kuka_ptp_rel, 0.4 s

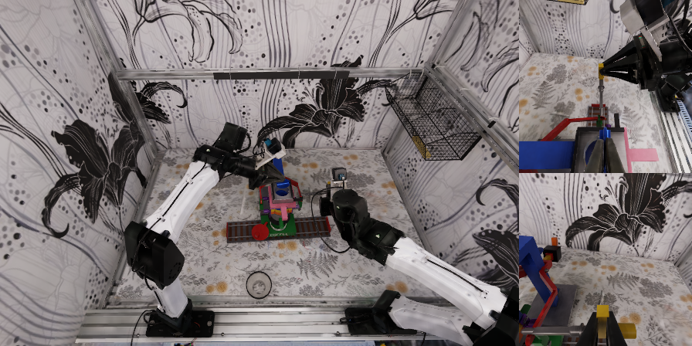R joints 42 61 48 -10 37 9, 319 -159 282, 95 3 -31, 6 -99 9, 9. L joints -24 100 102 -51 55 35, 320 -3 332, 0 -89 -46, -99 -5 9, 3. Camera -129 58 897, 64 0 -77, -1 -100 -1

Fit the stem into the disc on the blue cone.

R: PTP_REL {A1 1.16, A2 0.17, A3 0.13, A4 0.23, A5 0.80, A6 0.82}
R: GRIP(0.0)
L: PTP_REL {A1 0.08, A2 -0.05, A3 0.08, A4 0.12, A5 0.06, A6 0.21}
L: GRIP(0.0)
